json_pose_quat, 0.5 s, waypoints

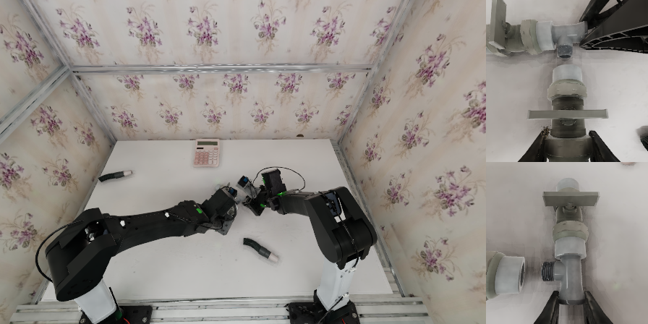R 380 -87 26, 36 60 -71, 85 -53 -2, 25. L 295 -3 53, 44 -22 -87, -53 -84 -5, 40. Camera -57 -60 791, 64 -2 -77, -2 -100 1
{"right": {"position": [0.380, -0.087, 0.026], "rotation": [0.192, -0.812, -0.444, -0.328], "gripper": 0.025}, "left": {"position": [0.295, -0.003, 0.053], "rotation": [0.046, 0.927, -0.275, 0.253], "gripper": 0.040}}

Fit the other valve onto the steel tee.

{"right": {"position": [0.380, -0.086, 0.027], "rotation": [0.188, -0.813, -0.443, -0.327], "gripper": 0.000}, "left": {"position": [0.312, -0.011, 0.053], "rotation": [0.045, 0.926, -0.275, 0.254], "gripper": 0.000}}
